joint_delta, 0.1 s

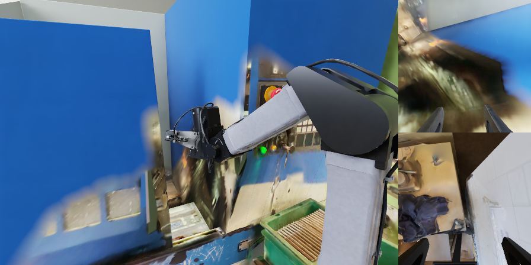R joints -13 76 99 -85 -5 -11, 271 -353 327, 48 -1 -88, 0 -100 2, 92. L joints 111 95 58 24 28 -72, -106 796 236, 13 97 -22, 24 19 95, 51. Camera -262 179 450, 23 93 -28, 97 -24 0

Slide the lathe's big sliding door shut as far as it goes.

L514513593296406633501
